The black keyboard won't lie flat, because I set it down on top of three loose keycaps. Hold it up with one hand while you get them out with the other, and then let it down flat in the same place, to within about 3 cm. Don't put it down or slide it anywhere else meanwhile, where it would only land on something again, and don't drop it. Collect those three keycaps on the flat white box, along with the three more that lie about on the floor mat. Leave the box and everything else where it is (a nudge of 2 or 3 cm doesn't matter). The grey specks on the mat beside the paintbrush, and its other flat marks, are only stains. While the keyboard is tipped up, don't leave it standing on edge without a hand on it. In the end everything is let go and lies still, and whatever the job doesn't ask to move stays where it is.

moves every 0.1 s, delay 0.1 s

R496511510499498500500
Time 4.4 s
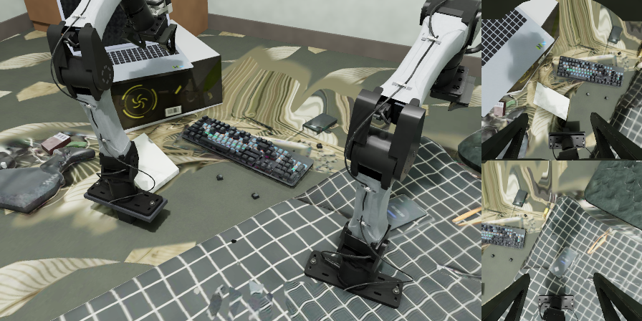C539 R594616438520587545590502456092 L441619514521590538590497457093

R492521519499496500500
R488530526498494500500
R491523518498497501500
R491523518497498500500
R492526522498497500500
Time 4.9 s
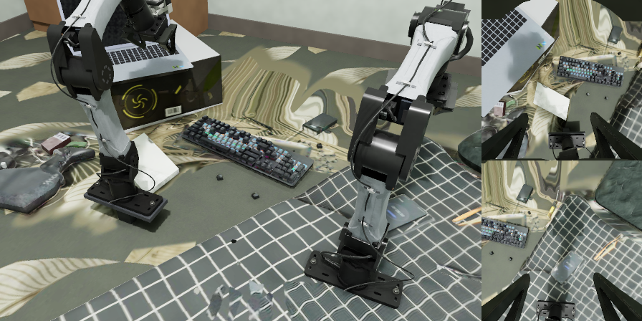C539 R590624446516587546593501464092 L441619514521590538590497457093

R489533526496496500500
R493527518496498501500
R492527519496498501500
R492527523498497500500
R489533527497496500500
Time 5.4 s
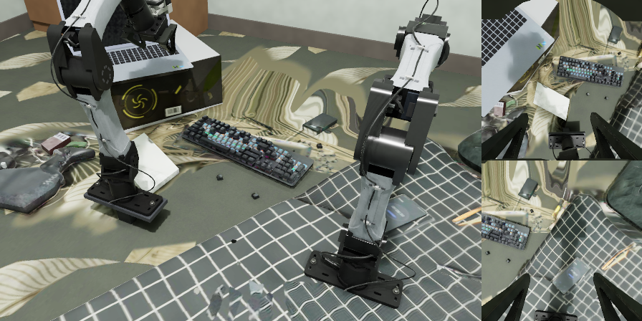C539 R586635456513588545596501472092 L441619514521590538590497457093

R491528518496498501500
R492528518496498500500
R491528522498497500500
R489533527497495500500
R491529518496497500500
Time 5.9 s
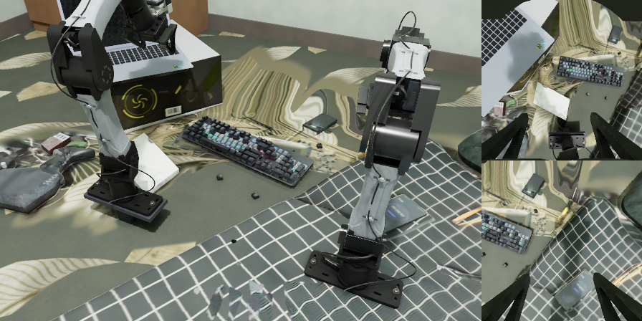C539 R582646466509589544598500479092 L441619514521590538590497457093

R491528519496497500500
R490528522497496500500
R488533527497495500500
R490528519496497500500
R489527519496496500500
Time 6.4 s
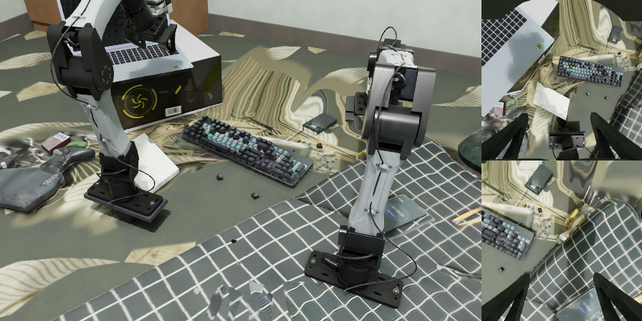C539 R578657476506591541599500486092 L441619514521590538590497457093

R489526524497495499500
R487529531497494499500
R490520526498495499500
R491512532501495499488
R490507538503495498488
